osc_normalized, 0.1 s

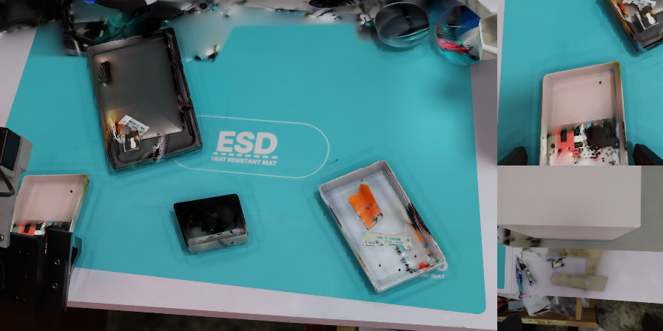R 276 -355 316, 46 2 -89, 0 -100 -2, 92. L 274 284 18, 60 -9 -80, -16 -99 -1, 82. Camera -2 -6 703, 45 12 -88, 6 -99 -11

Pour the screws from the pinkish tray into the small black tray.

[0.000, 0.000, 0.000, 0.000, 0.000, 0.000, -1.00, -0.008, 0.001, -0.019, 0.001, 0.018, -0.002, -0.80]
